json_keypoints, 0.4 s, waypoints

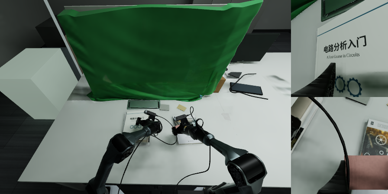R 363 -161 107, 55 20 -81, 34 -94 0, 75. L 424 81 68, 56 37 -74, -6 -87 -48, 93. Camera -71 48 906, 67 2 -74, 1 -100 -1
{"right": {"points": [298.1, -185.2, 205.0, 347.2, -116.6, 107.4, 379.7, -205.8, 107.2]}, "left": {"points": [356.9, 36.9, 156.2, 421.2, 31.8, 40.2, 427.6, 131.0, 94.8]}}

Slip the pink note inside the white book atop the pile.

{"right": {"points": [298.1, -185.4, 205.0, 348.3, -119.8, 107.3, 378.6, -202.8, 107.1]}, "left": {"points": [358.6, 60.0, 195.2, 422.7, 55.2, 79.3, 429.8, 153.4, 133.8]}}
